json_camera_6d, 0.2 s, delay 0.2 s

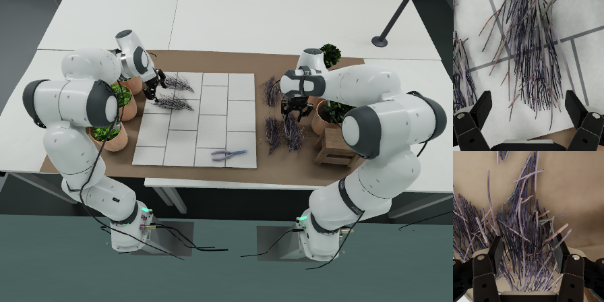R 311 -150 1181, -3 63 78, 99 13 -8, 57. L -325 -279 1245, 20 50 84, -33 84 -42, 87. Camera 1036, 0 -45 -89
{"right": {"position": [0.311, -0.150, 1.181], "rotation": [0.153, -0.764, 0.627, 0.988, 0.135, -0.076], "gripper": 0.057}, "left": {"position": [-0.325, -0.279, 1.245], "rotation": [0.922, 0.196, -0.333, -0.332, 0.844, -0.421], "gripper": 0.087}}

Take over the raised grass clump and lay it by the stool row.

{"right": {"position": [0.315, -0.146, 1.198], "rotation": [0.119, -0.774, 0.622, 0.993, 0.104, -0.061], "gripper": 0.017}, "left": {"position": [-0.325, -0.279, 1.244], "rotation": [0.922, 0.196, -0.333, -0.332, 0.843, -0.423], "gripper": 0.087}}
